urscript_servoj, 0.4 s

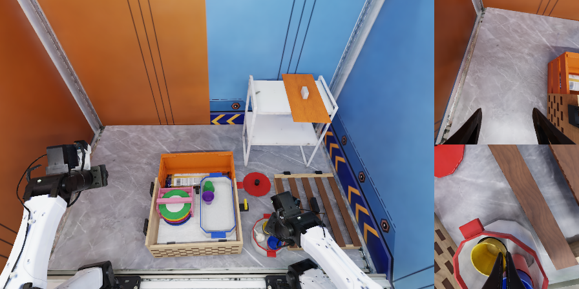R joints 18 51 28 -48 2 49, 173 -256 61, 32 6 -95, -48 -85 -21, 4. L joints 10 63 63 -51 0 0, 291 356 239, 63 11 -77, 17 -98 1, 65. Camera -140 -52 891, 65 0 -76, -1 -100 -1
servoj([0.3142, 0.8959, 0.4832, -0.8385, 0.0303, 0.8466]) # right
rq_move(244) # right
servoj([0.1703, 1.0921, 1.1004, -0.8919, 0.0075, 0.0027]) # left
rq_move(86) # left

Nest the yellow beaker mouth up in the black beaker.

servoj([0.3228, 0.8936, 0.4718, -0.8232, 0.0461, 0.8503]) # right
rq_move(255) # right
